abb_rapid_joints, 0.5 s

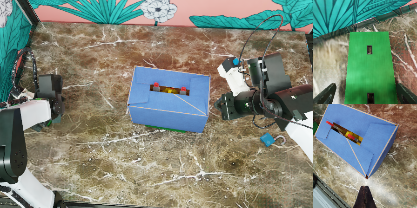R joints 21 81 73 -53 -21 6, 301 -130 217, 30 49 -82, 40 -84 -36, 0. L joints 8 105 47 -8 -36 -50, 340 453 22, 25 62 -74, 92 -39 -2, 96. Camera -3 3 873, 41 5 -91, 6 -100 -2
T_ROB_R: MoveAbsJ [20.6,81.0,73.3,-53.1,-20.7,6.0], vmax, fine, tool0;
T_ROB_R: g_MoveTo 0.0;
T_ROB_L: MoveAbsJ [8.3,104.7,47.4,-7.9,-35.5,-50.4], vmax, fine, tool0;
T_ROB_L: g_MoveTo 95.7;

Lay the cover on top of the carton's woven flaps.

T_ROB_R: MoveAbsJ [6.0,91.2,84.6,-72.1,-49.7,-26.9], vmax, fine, tool0;
T_ROB_L: MoveAbsJ [10.2,107.9,49.2,-4.3,-33.6,-47.8], vmax, fine, tool0;
T_ROB_L: g_MoveTo 96.6;
